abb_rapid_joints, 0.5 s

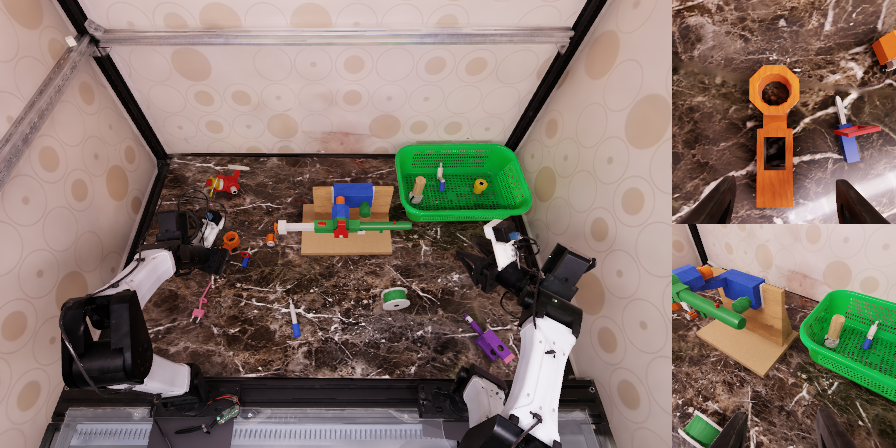R joints -26 53 44 -34 -58 -39, 273 -305 235, 77 53 -36, 56 -83 -2, 43. L joints 7 88 48 -24 15 25, 347 308 57, 46 -20 -86, -36 -93 2, 64. Camera -89 -15 912, 53 0 -85, 0 -100 0
T_ROB_R: MoveAbsJ [-26.2,52.9,43.6,-34.4,-58.5,-38.5], vmax, fine, tool0;
T_ROB_R: g_MoveTo 43.2;
T_ROB_L: MoveAbsJ [7.1,88.2,48.2,-23.9,14.9,25.2], vmax, fine, tool0;
T_ROB_L: g_MoveTo 63.9;

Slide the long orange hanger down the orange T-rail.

T_ROB_R: g_MoveTo 43.8;
T_ROB_L: MoveAbsJ [7.6,88.2,49.0,-24.4,13.3,24.8], vmax, fine, tool0;
T_ROB_L: g_MoveTo 64.0;
